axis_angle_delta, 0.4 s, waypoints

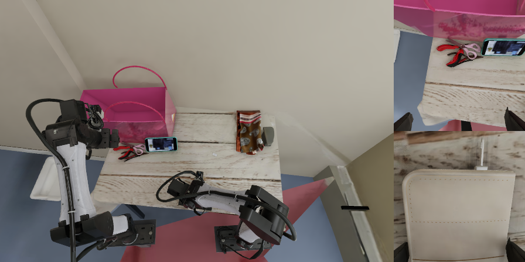R 143 -36 27, 24 -5 -97, -12 -99 2, 92. L 271 306 300, 46 3 -89, 10 -99 1, 92. Camera -108 -47 944, 56 2 -83, 4 -100 0

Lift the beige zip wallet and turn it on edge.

right position: 0.0 -0.1 -1.2; rotation: -0.85 0.52 -0.12 0.3
